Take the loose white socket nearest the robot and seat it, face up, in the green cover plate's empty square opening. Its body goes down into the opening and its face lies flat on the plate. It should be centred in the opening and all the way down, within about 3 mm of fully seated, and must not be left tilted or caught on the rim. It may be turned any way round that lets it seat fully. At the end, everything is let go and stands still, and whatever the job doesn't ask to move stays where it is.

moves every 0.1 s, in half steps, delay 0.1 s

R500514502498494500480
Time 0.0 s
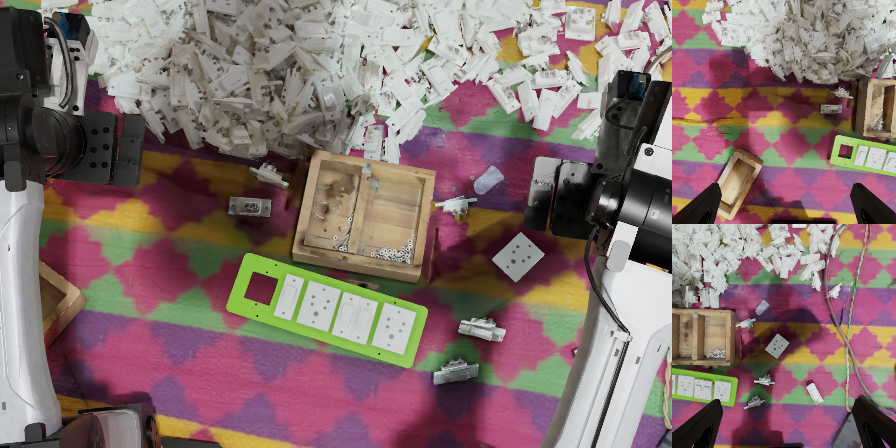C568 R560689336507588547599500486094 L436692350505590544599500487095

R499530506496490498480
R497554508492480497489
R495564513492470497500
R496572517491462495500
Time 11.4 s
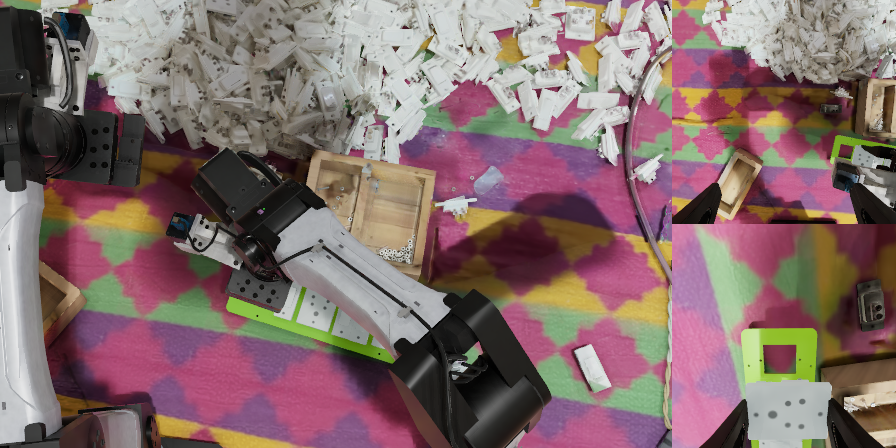C568 R475744334485598512530493595055 L436692350505590544599500487095

R495516507
R494512505
R494512505
R494508505
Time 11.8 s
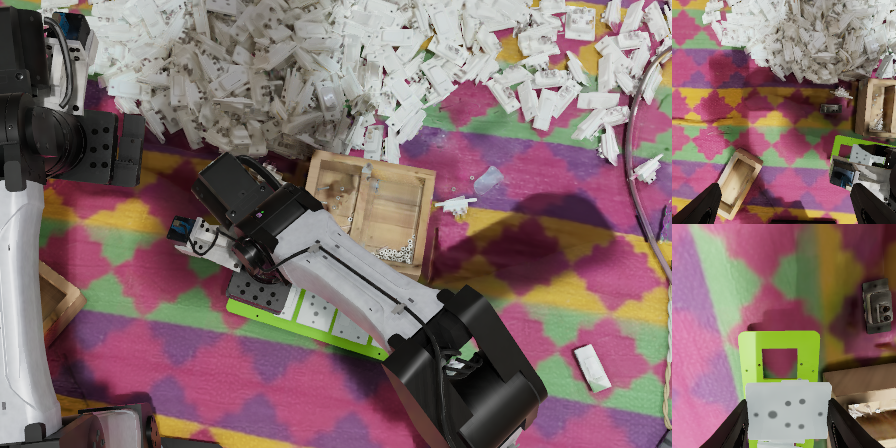C568 R475747334485598512530493595055 L436692350505590544599500487095

R494504505
R495502507
R494502505
R496502504
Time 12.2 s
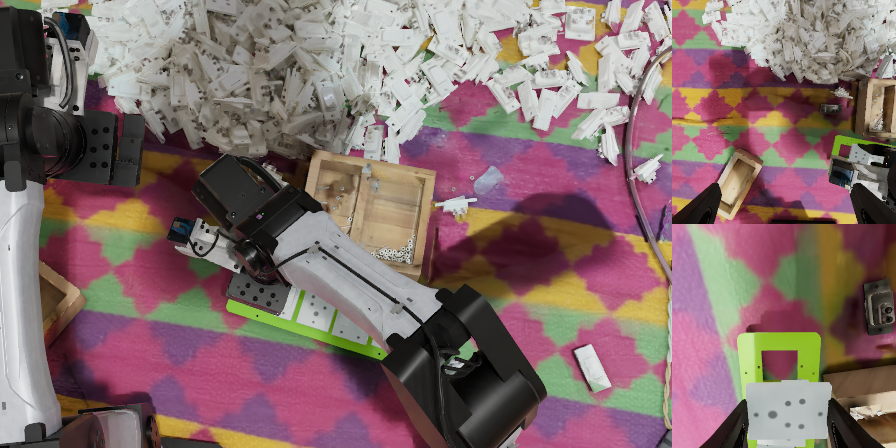C568 R475747335485598513530492595055 L436692350505590544599500487095

R496502504
R496502502
hold
hold
